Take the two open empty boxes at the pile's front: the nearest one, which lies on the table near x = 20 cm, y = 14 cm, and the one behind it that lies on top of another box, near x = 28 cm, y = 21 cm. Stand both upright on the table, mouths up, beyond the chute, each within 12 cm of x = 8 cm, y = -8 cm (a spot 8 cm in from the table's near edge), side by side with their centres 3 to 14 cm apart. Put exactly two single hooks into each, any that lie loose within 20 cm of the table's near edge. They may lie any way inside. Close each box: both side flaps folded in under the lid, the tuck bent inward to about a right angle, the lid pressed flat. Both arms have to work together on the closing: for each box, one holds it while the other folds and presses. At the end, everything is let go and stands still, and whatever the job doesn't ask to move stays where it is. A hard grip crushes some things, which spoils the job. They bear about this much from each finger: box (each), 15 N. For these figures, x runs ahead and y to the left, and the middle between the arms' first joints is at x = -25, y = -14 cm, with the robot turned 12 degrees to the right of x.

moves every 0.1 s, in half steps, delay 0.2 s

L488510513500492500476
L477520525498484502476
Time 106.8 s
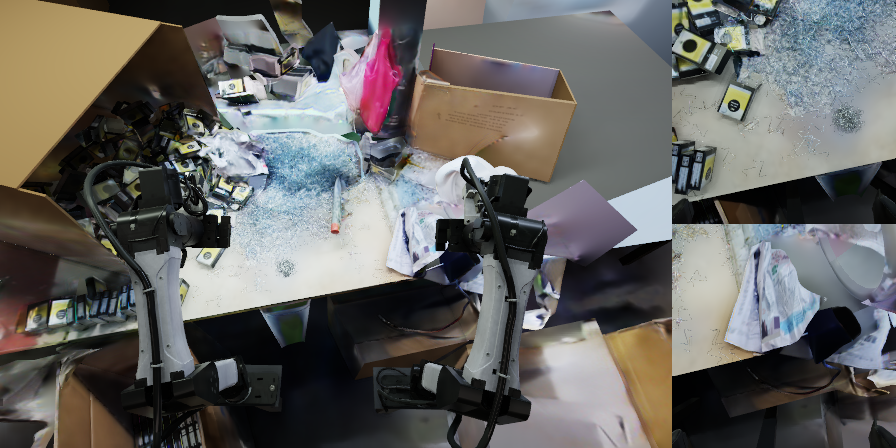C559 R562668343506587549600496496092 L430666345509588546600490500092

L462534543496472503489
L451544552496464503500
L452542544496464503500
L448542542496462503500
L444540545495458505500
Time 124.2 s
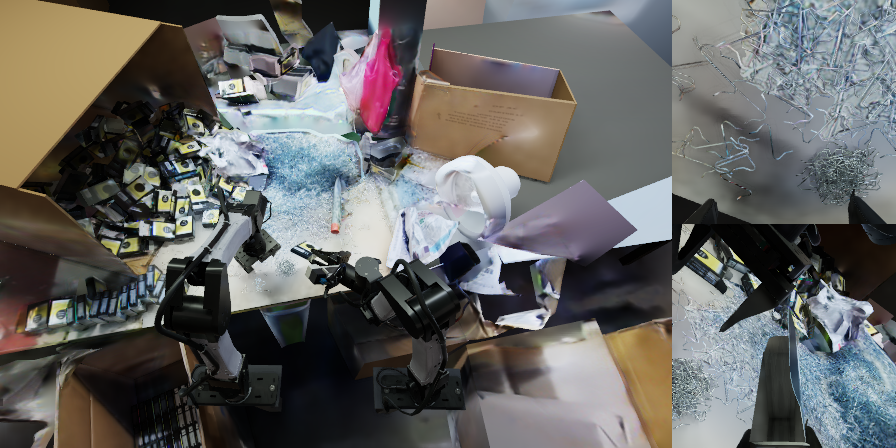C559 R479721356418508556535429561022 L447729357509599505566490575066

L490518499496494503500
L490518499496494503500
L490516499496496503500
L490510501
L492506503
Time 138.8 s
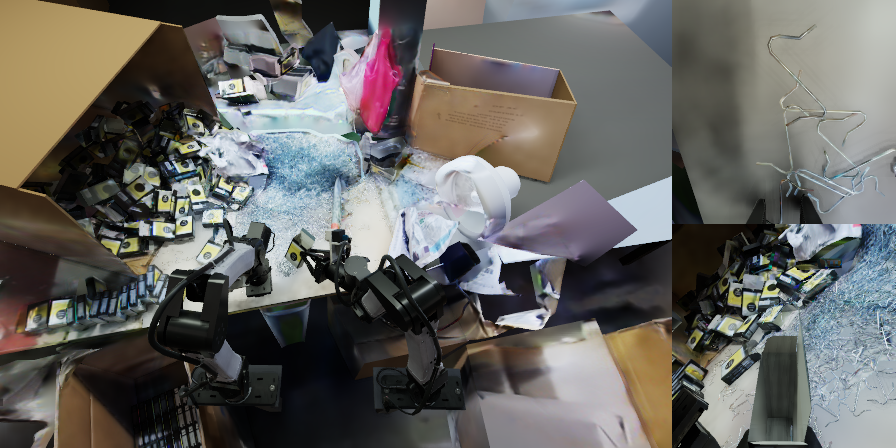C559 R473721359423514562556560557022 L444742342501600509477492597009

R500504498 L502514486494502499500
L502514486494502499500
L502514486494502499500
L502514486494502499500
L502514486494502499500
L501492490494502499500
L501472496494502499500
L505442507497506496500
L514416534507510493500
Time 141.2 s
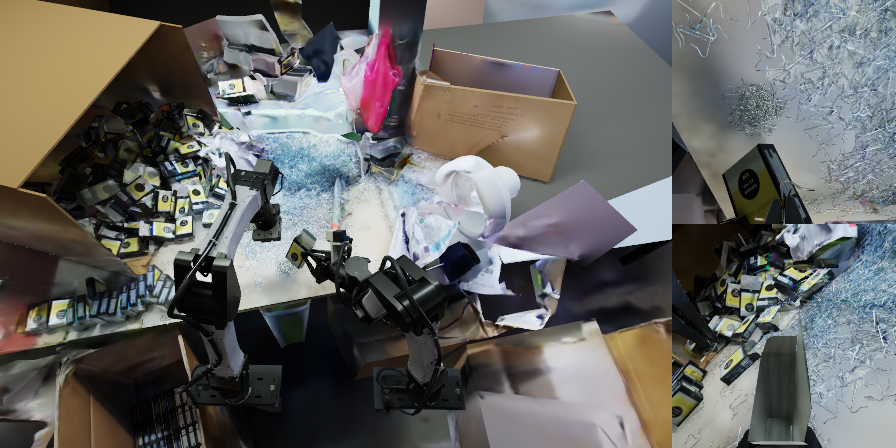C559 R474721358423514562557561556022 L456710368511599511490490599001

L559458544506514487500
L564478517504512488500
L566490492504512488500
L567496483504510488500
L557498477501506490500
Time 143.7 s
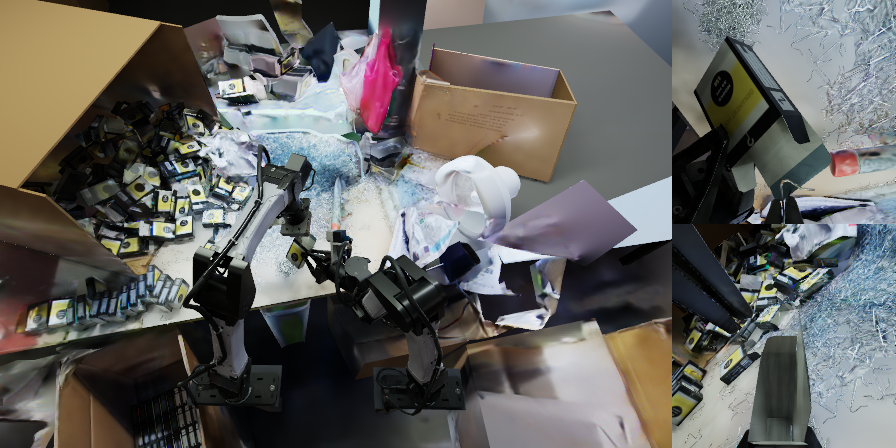C559 R474721358423515562557561556022 L476707369521597513500487599001

hold
hold
hold
hold
hold
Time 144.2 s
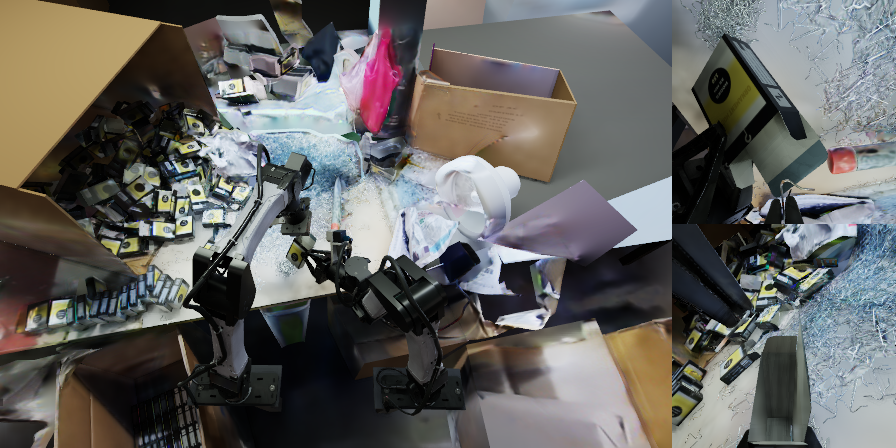C559 R474721358423515562557561556022 L476706370521597513500486599001

hold
L497516496
L495526491500500498500
L492538483
L489540478498498498500
L490522483
L490508487
L491502491500498498514
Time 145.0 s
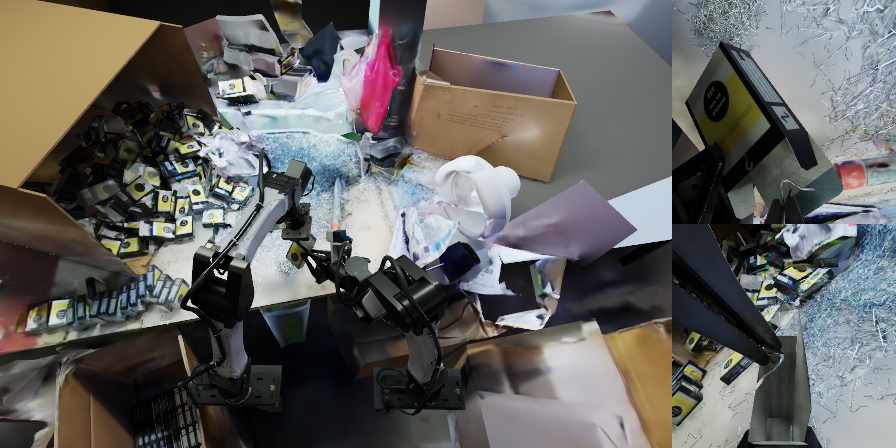C559 R474721358423515562557561556022 L476711369522597514500486599001

L491502493500498498510
L491504491500498498505
L493504493
L495500493
L496500497
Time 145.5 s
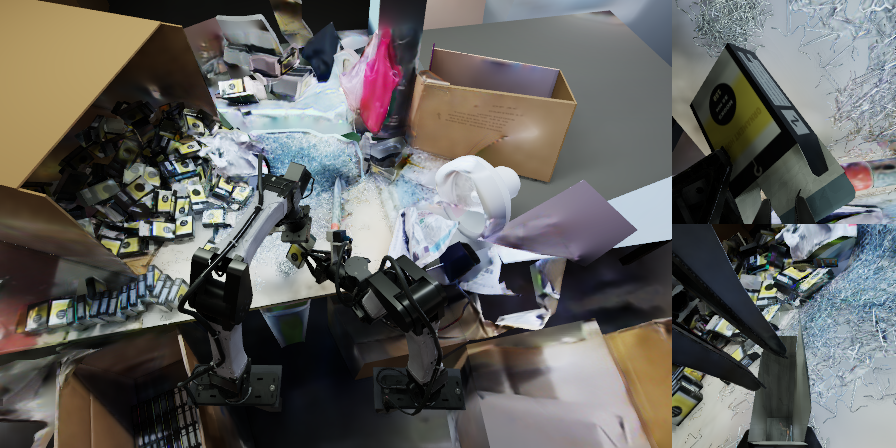C559 R474721358423515562557561556022 L476712368523596514500486599010

L496502499
L496502501
L496500501
L492480501
L486460498
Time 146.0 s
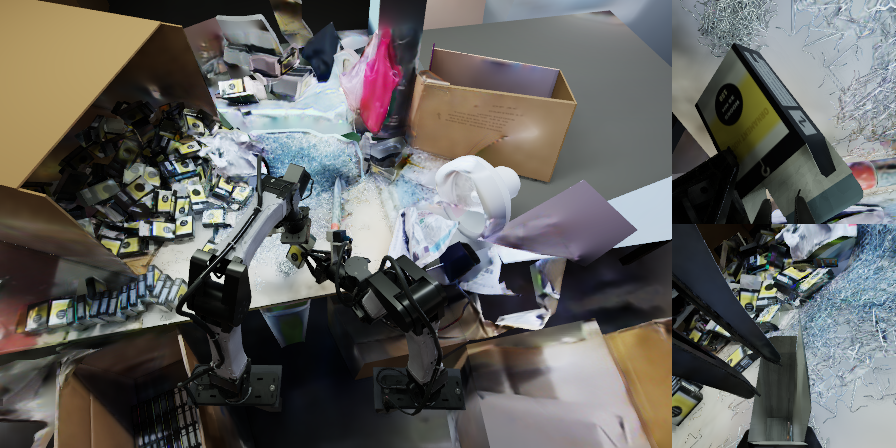C559 R474721358423515562557561556022 L476712367523596514500486599010

L470440512
L459424533508502499500
L469442534510504499500
R508502503511492495500 L480470528513518506540
R516506504522484489500 L486490514515530512540
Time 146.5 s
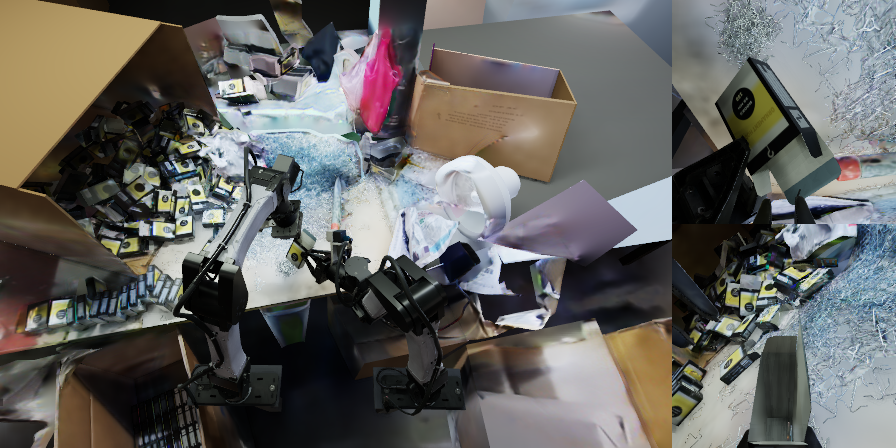C559 R474721358423515562557561556022 L470704368523596514497486599010

R523508507532476484500 L491496509520540519540
R525504507539470479500 L496500499523544523529
R522502503543466477500 L501502492525546525517
R518500498545462478500 L508506485525548527500
R519506496546462476500 L508508487524548529500
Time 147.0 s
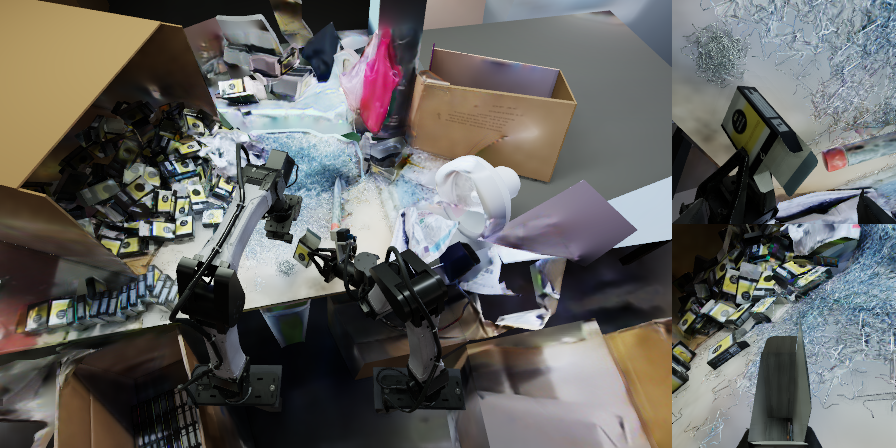C559 R479724360419514557556549567022 L469701370522595521515476596077

R521506497548462476500 L506510487524548531500
R521504497549460478500 L504510486526548532500
R523504497549460478500 L504510486526548532500
R519514494545464482500 L504510486526546532500
R515522492540470485500 L504510488526546532500
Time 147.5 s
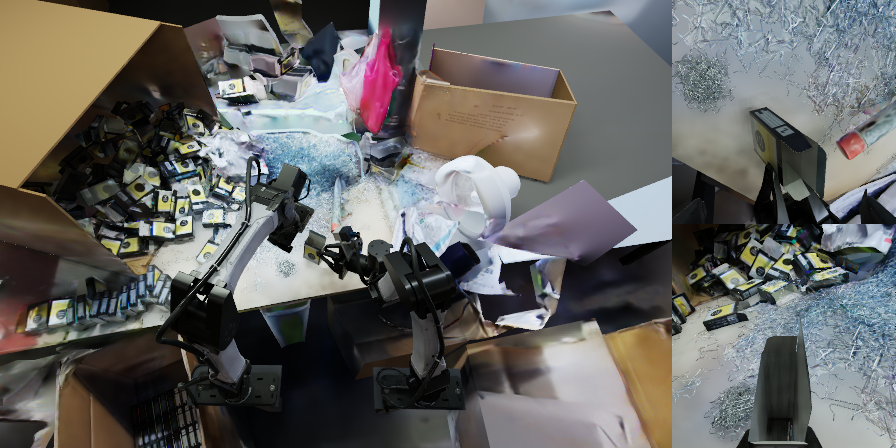C559 R485727362411515543546524586022 L473702366518593532544463582078

R507528491529478492500 L506510489524546533500
R503526490519486494500 L505510491524546533500
R501512494512490498500 L507512493526546534500
R503512496504496499500 L505512493526546534500
R503510496 L505514491524546533500
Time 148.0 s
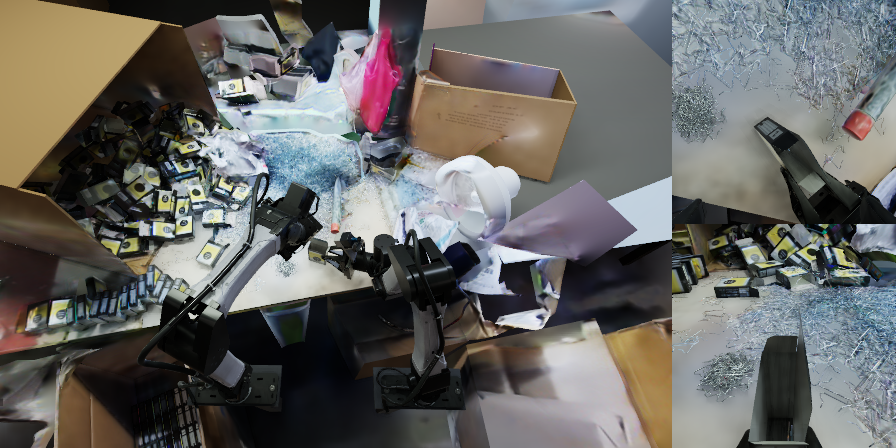C559 R487732362407515533534504594022 L476704363517588544570458558078

R503510496 L507514493526546534500
R504510499 L509516495526546534500
R504510499 L509516495524546533500
R504510499 L509518495524546535500
R502510498 L511518495526546536500
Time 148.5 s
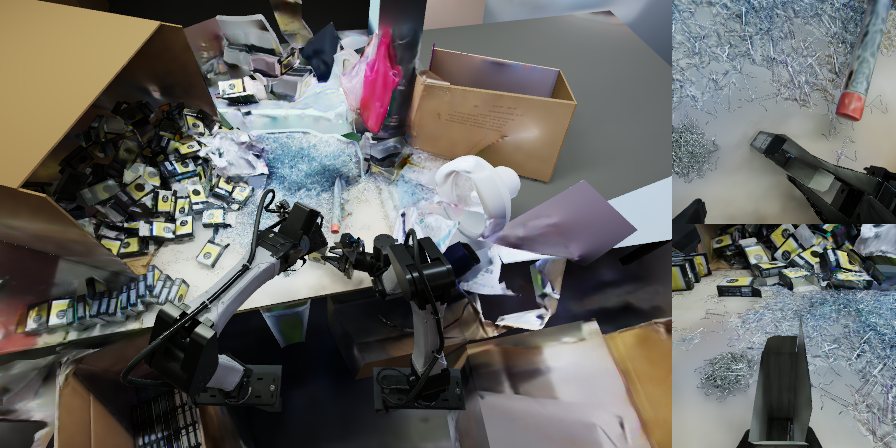C559 R487732362406514532533502594022 L479706361520581555587460528078

R502508498 L511518495526546536500
R502508498 L511520495524544533500
R502508498 L506514497516532528500
R502508498 L507514495515530526500
R502508498 L510512497517530524500
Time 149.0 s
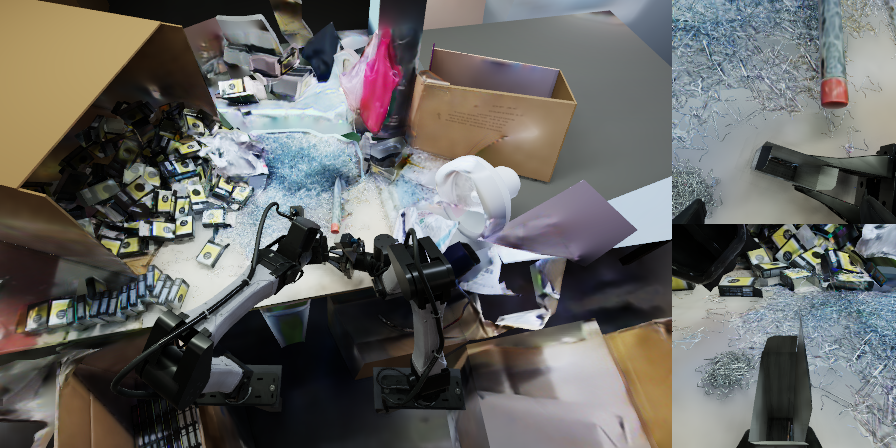C559 R487732362406514532532501595022 L482710360525574562595470497078

R502508498 L510512497517530524500
R502506498 L513514496517532524500
R503506496 L515516496517534524500
R501506496 L515514494513528522500
R501506496 L513510492506520517500
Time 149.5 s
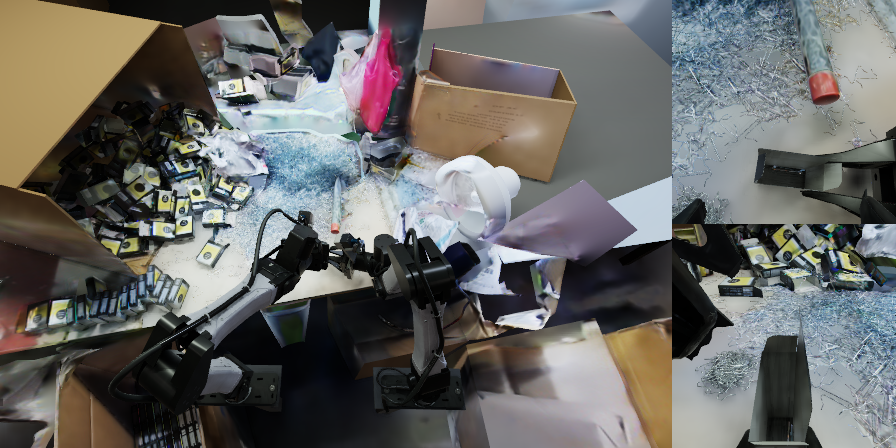C559 R487732362406514532532501595022 L483712360529569566596482478078

R501506496 L511506493503512510500
R503506496 L510502497503508506500
R501506496 L510504497501506504500
R501504496 L510504497501506504500
R501504496 L506504497
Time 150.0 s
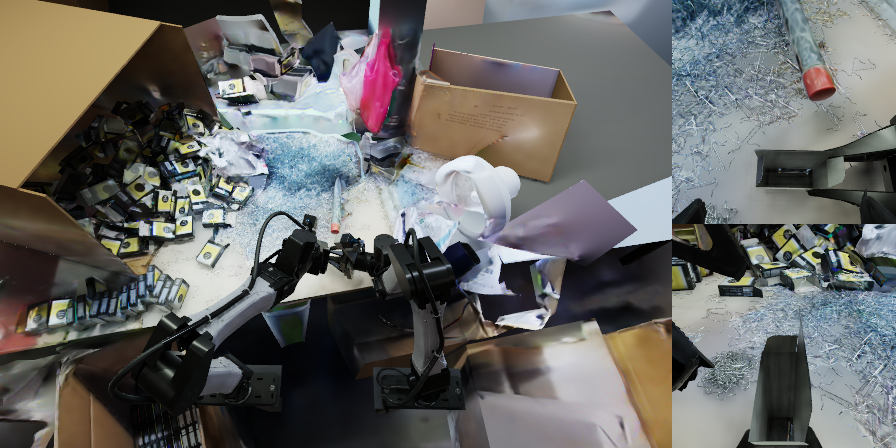C559 R487732362406514532532501595022 L484713359529568567595489469078

R501504496 L504504499
R501504496 L502504500
R501504496 L500504500
R500504498 L500504500
R500504498 L500504500
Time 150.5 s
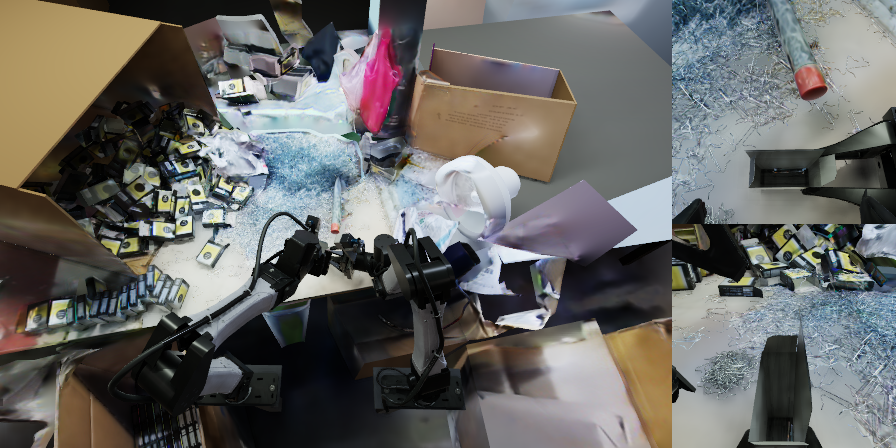C559 R487732362406514532532501595022 L485713358530568567594491467078

L500504500
L500504500
L500504500
L500504500
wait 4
L505516509
L508532517500498500500
L508546519
L508550519498496502500
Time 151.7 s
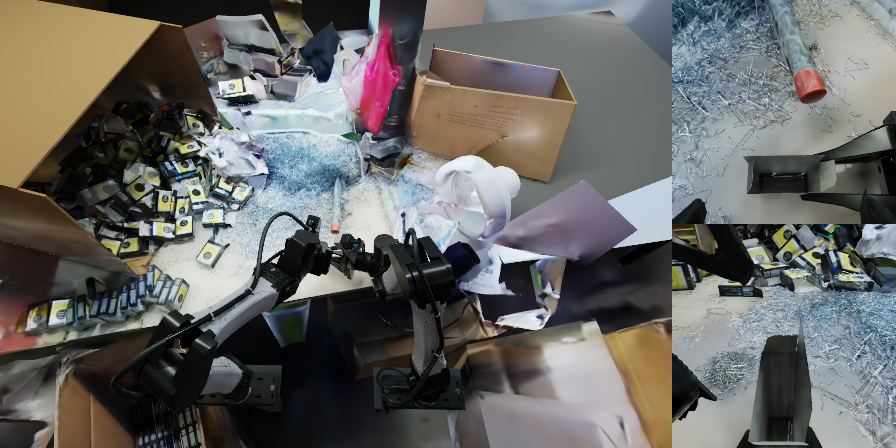C559 R487732362406514532532501595022 L486714360531567567594491467078

L502530512
L497516506
L496500503
L497498504
L496498503
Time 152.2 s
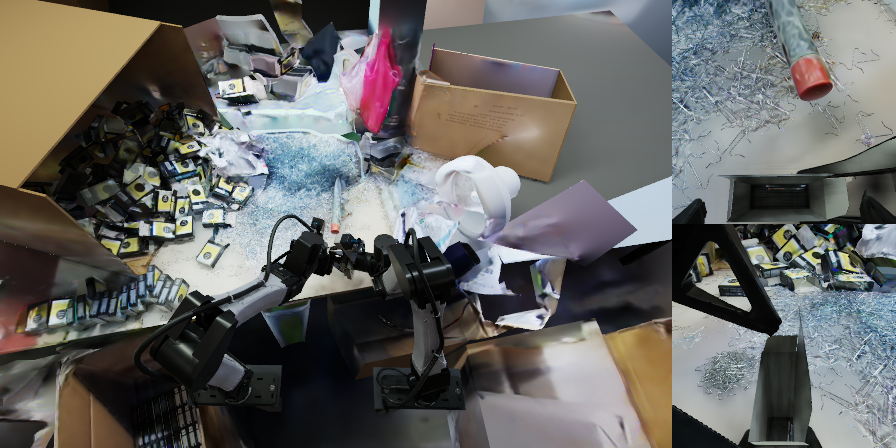C559 R487732362406514532532501595022 L488722362530568566594491467078

L497498504
L496498503502498500483
L497498504502498500483
L496498501500498500492
L496500501
hold
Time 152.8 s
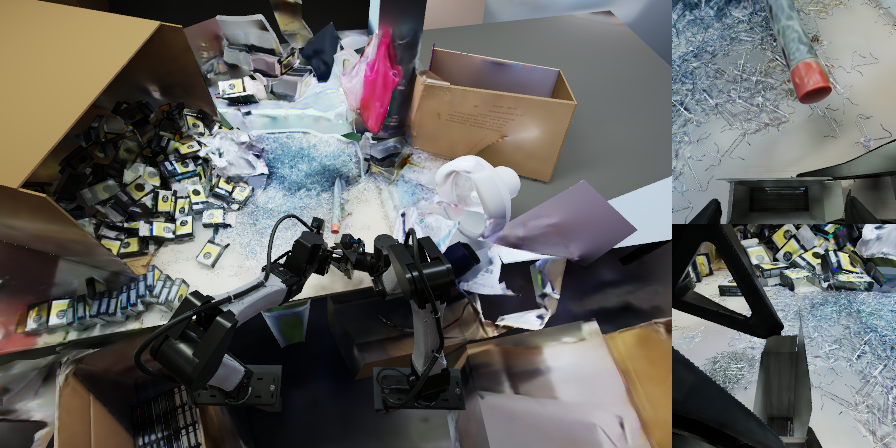C559 R487732362406514532532501595022 L488722363530568567594491467062

hold
L498500500500498500462
L498500500500498500462
L500500500500500500482
hold
hold
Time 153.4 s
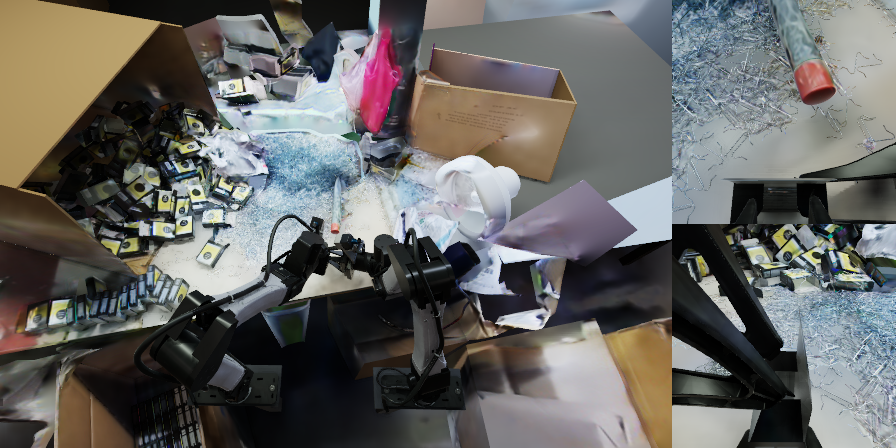C559 R487732362406514532532501595022 L487722363529568567594491468024

hold
L500510500
L500520500
L500520498
L499516496
L497486494
L493464489502500498500
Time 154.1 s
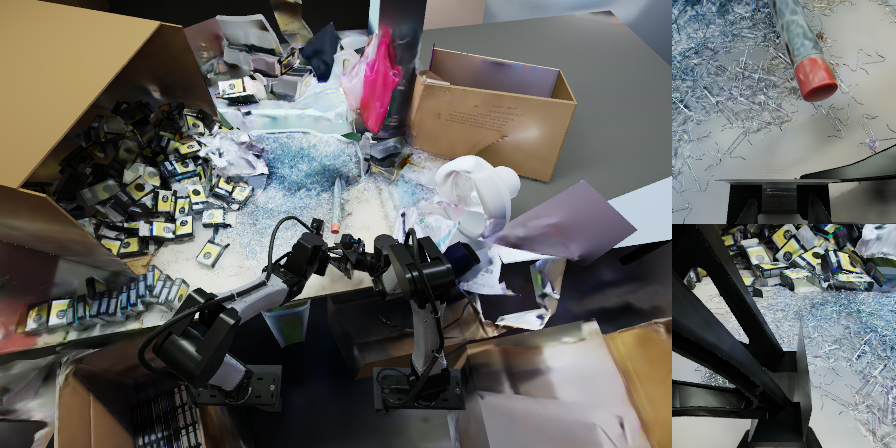C559 R487732362406514532532501595022 L487723363529568567594491468024

L485450478517500494505
L483438474534500488505
L487452478518474456500
L494476485493452427500
L499490496475432400500
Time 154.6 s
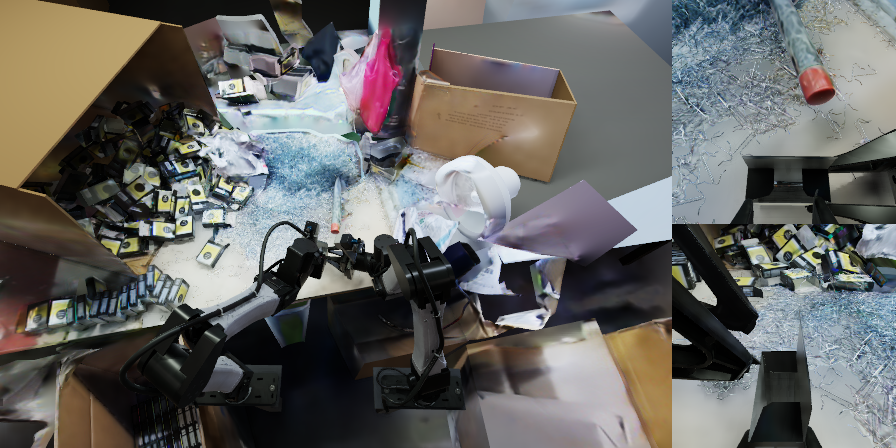C559 R487732362406514532532501595022 L485717359531561573594489469028

L501490496469422383500
L502488498466418377500
L502488498466416373500
L502488498465414370500
L500488498465414368500
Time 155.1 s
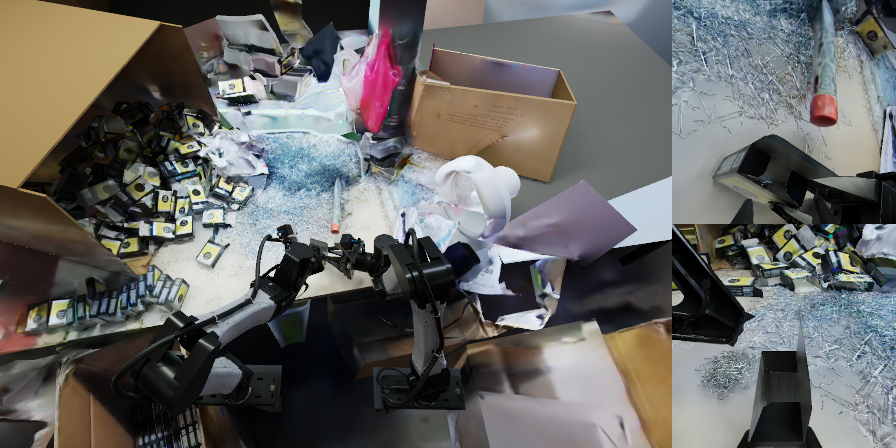C559 R487732362406514532532501595022 L483716360532553578575436513028

L503490508476438404500
L506492515486462440500
L510494517494482469500
L508494515498492484500
L509484521503496490500
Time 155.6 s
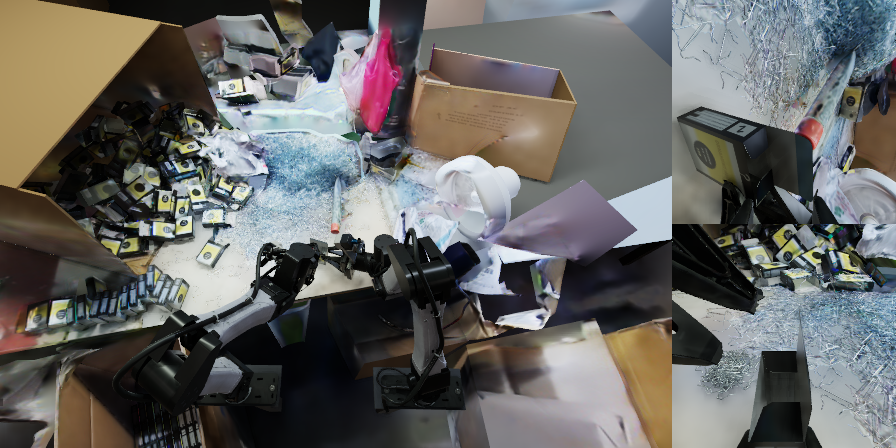C559 R487732362406514532532501595022 L482716361528550582516413547028

L511480526505498493500
L512480532505500493500
L512478534507500493500
L511476528507500493500
L512476520505502495500
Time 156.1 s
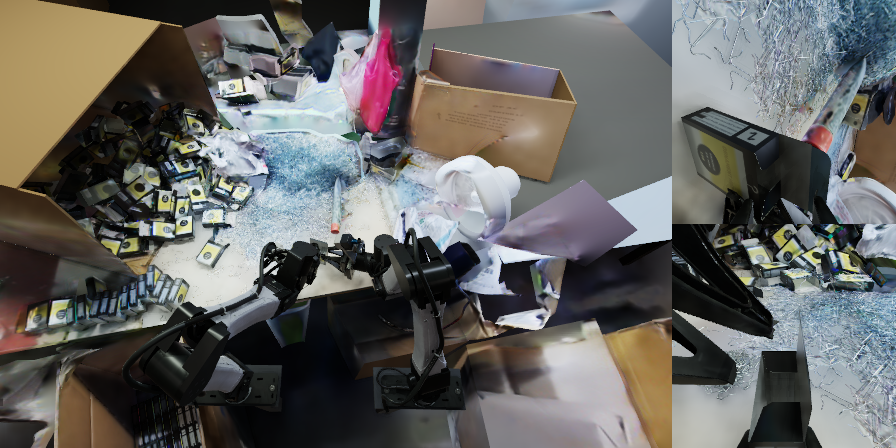C559 R487732362406514532532501595022 L482718362527551582512414550028

L510474517505502495500
L510476515505502495500
L508480513505502495500
L508480513505502495500
L507484511505502495500
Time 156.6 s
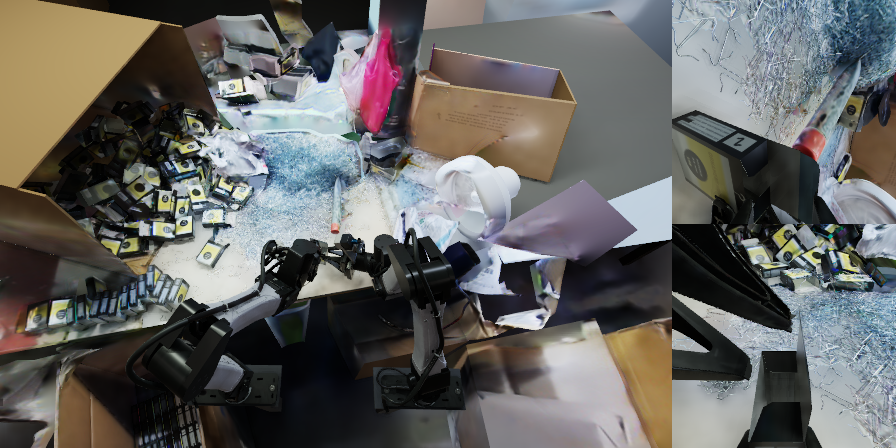C559 R487732362406514532532501595022 L482718364527550582511414549028

L507488507
L504494503
L502496502
L502496502
hold
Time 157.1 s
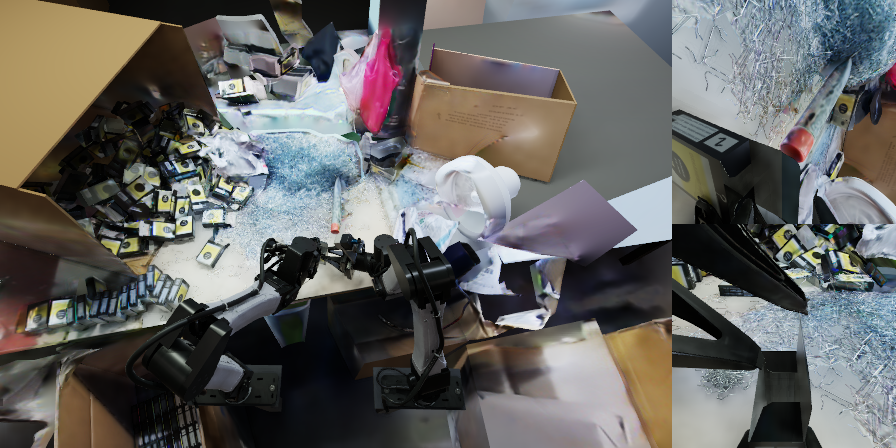C559 R487732362406514532532501595022 L483716365528548583510413548028

hold
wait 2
L501506506
L502512512
L502518514497500504500
L502518514
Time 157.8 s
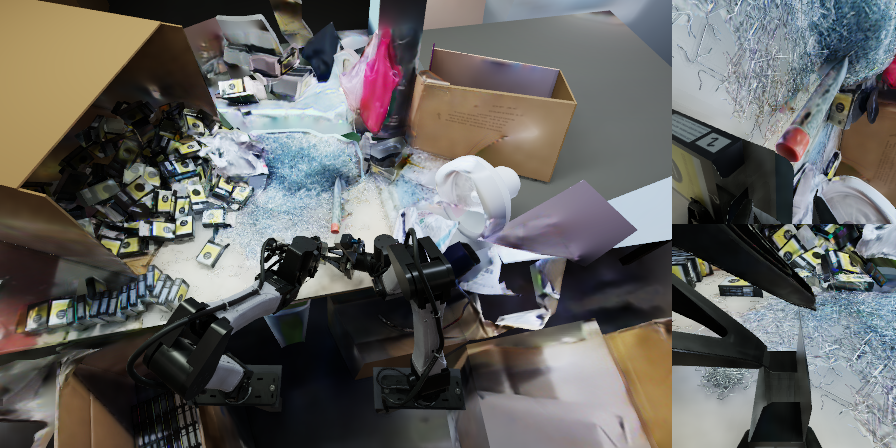C559 R487732362406514532532501595022 L483716366528547583509412547028

L503510510
L501504504
hold
hold
hold
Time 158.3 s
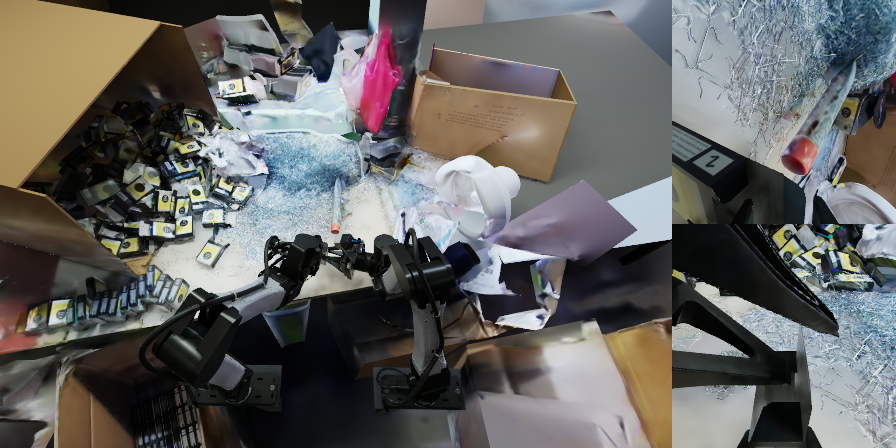C559 R487732362406514532532501595022 L484718368527549583510413548028

hold
L500500500502500502478
L500500500500500500478
L500502500500500500491
L500502498
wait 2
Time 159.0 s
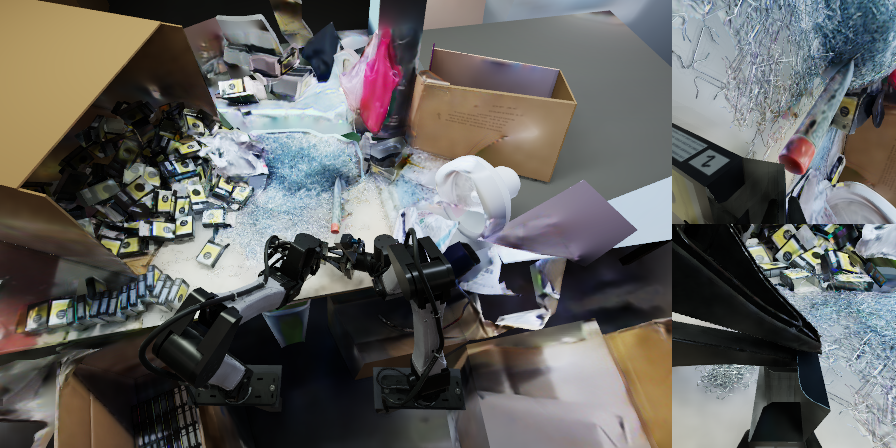C559 R487732362406514532532501595022 L484718369528548583510413547004

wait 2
L499504504
L501504508
L502506512
L504506515
L502504512
L501502508
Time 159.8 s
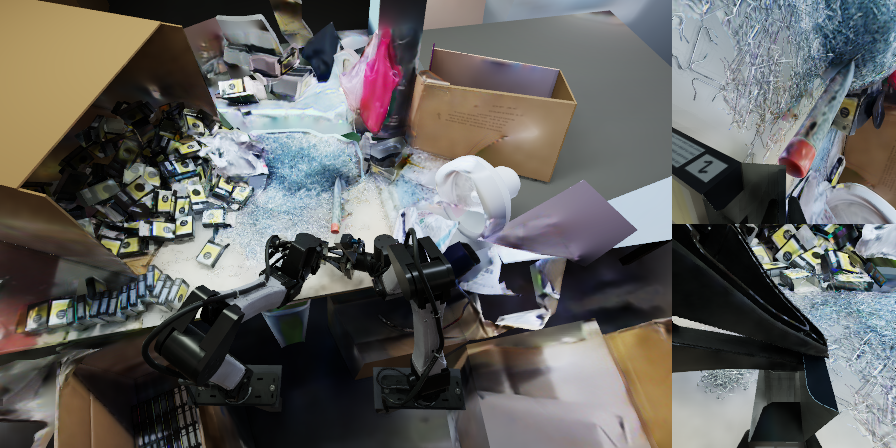C559 R487732362406514532532501595022 L484719370527548583510412547004

L499500506500500500512
L499500504500500502512
L499498504500500500506
L499496504
L499498504
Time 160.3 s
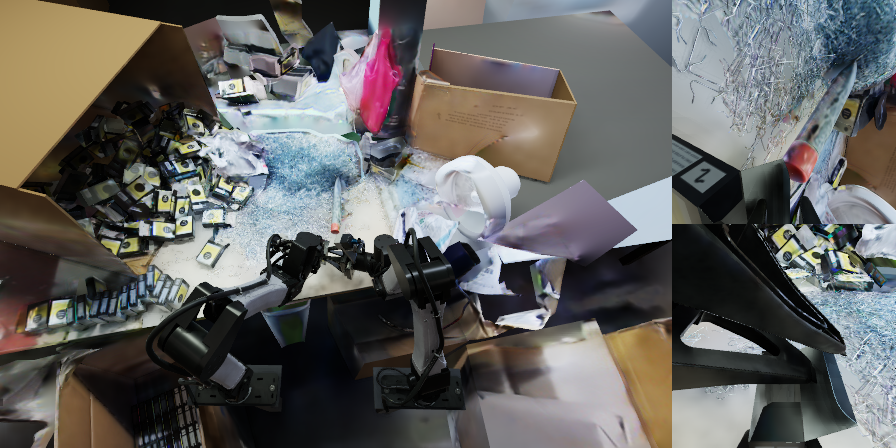C559 R487732362406514532532501595022 L485719370527548583510413548015

hold
L496496485
L490494468
L489482464484500502500
L487474464467500502500
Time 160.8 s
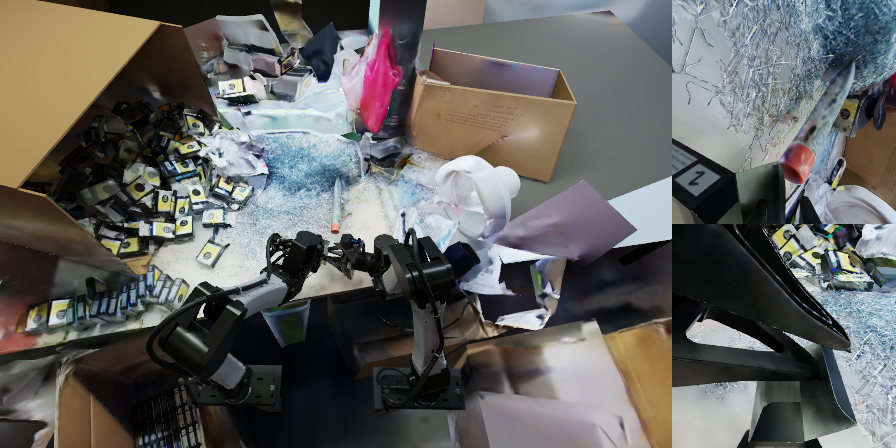C559 R487732362406514532532501595022 L484719371527548583510413548015

L498454482464502497500
L506438499467500490500
L508446503467500490540
L510460503463500491540
L512482504458502495535
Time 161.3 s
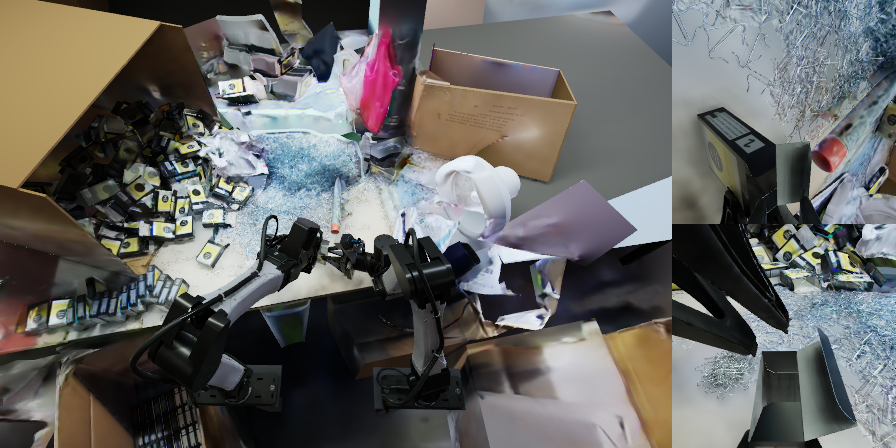C559 R487732362406514532532501595022 L481716365524571566516430570026

L514496504456504496517
L516498504456504496508
L514496504458504497500
L513500506458506497500
L513506506460506497500
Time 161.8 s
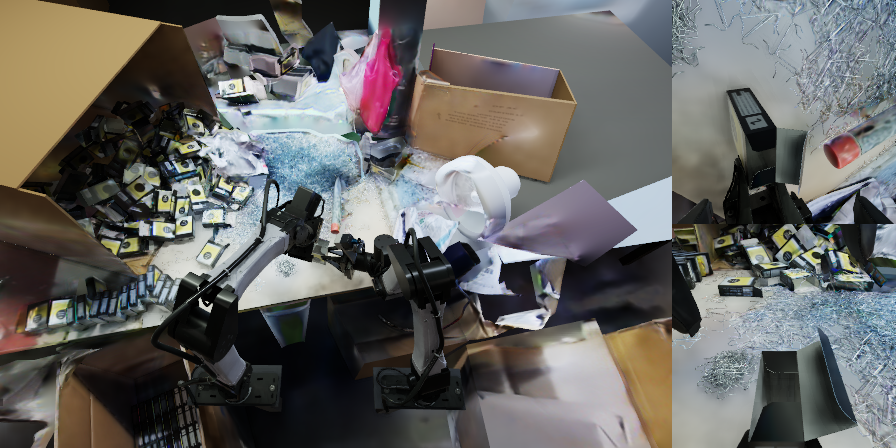C559 R487732362406514532532501595022 L481713367522589539517457588071

L513514508474504497500
L512518504488504496500
L506518497494502497500
L503518494
L501524494
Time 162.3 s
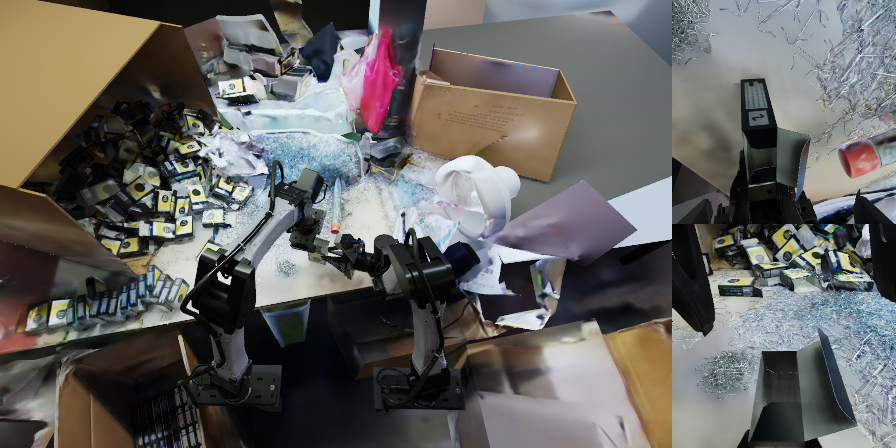C559 R487732362406514532532501595022 L483715370524595521519474595072

L499526494
L495526489494500501500
L496524487492500501500
L494524485492500501500
L494524485492498503500
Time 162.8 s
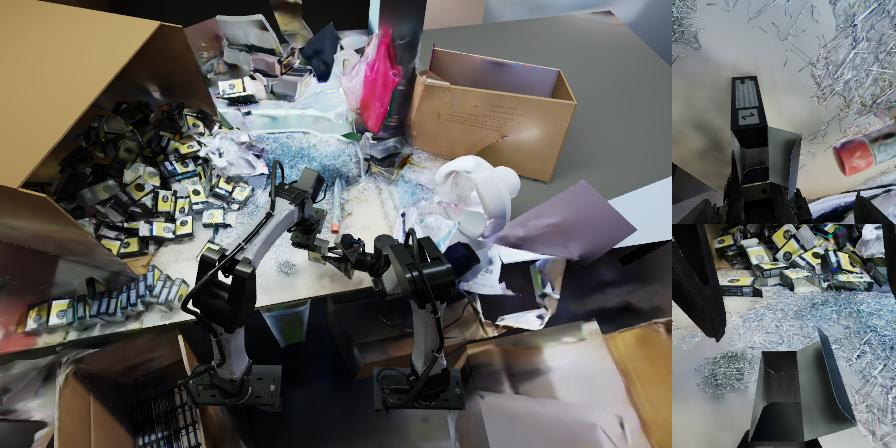C559 R487732362406514532532501595022 L484715371525594522519473594072

L496524485492498503500
L496518487494498501500
L497512492
L499506496
hold
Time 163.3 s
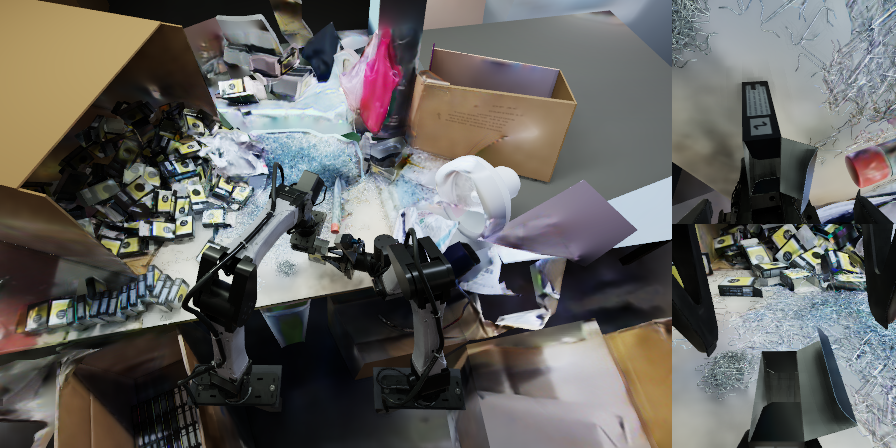C559 R487732362406514532532501595022 L483718369524595519520476595072

hold
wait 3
L500516500498500502500
L500534500494502503500
L498552498489502505500
L497560496487502504500
